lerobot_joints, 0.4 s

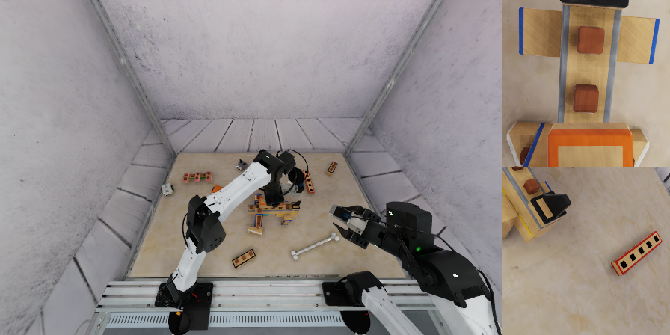R joints 11 34 55 -60 -11 -51, 186 -234 267, 70 32 -64, 70 -50 52, 57. L joints -47 124 127 -85 7 37, 290 -35 181, 0 -19 -98, -99 -10 2, 31. Camera -43 62 784, 65 0 -76, 0 -100 0
{"right_j1.pos": 11.3, "right_j2.pos": 34.2, "right_j3.pos": 54.5, "right_j4.pos": -60.0, "right_j5.pos": -11.1, "right_j6.pos": -50.5, "right_grip.pos": 62, "left_j1.pos": -46.8, "left_j2.pos": 124.0, "left_j3.pos": 127.1, "left_j4.pos": -84.6, "left_j5.pos": 7.4, "left_j6.pos": 36.8, "left_grip.pos": 34}

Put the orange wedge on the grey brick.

{"right_j1.pos": 11.3, "right_j2.pos": 34.2, "right_j3.pos": 54.5, "right_j4.pos": -60.0, "right_j5.pos": -11.1, "right_j6.pos": -50.5, "right_grip.pos": 63, "left_j1.pos": -47.9, "left_j2.pos": 125.1, "left_j3.pos": 126.7, "left_j4.pos": -79.5, "left_j5.pos": 9.9, "left_j6.pos": 39.6, "left_grip.pos": 0}
